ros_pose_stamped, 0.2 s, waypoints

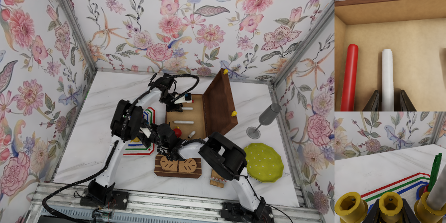R 295 214 97, 34 92 -19, 94 -34 0, 26. L 488 3 35, 9 -64 -76, -100 -5 -8, 29. Camera -101 41 899, 54 4 -84, 9 -100 2
right_pose: {position: {x: 0.2955, y: 0.2139, z: 0.0974}, orientation: {x: -0.633, y: -0.442, z: -0.520, w: 0.365}}
right_gripper: {position: 0.0265}
left_pose: {position: {x: 0.4877, y: 0.0033, z: 0.0349}, orientation: {x: 0.672, y: -0.656, z: 0.273, w: 0.209}}
left_gripper: {position: 0.0287}

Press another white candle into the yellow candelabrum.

right_pose: {position: {x: 0.2938, y: 0.2097, z: 0.0752}, orientation: {x: -0.653, y: -0.448, z: -0.497, w: 0.354}}
right_gripper: {position: 0.0121}
left_pose: {position: {x: 0.4890, y: 0.0034, z: 0.0344}, orientation: {x: 0.677, y: -0.651, z: 0.277, w: 0.204}}
left_gripper: {position: 0.0296}
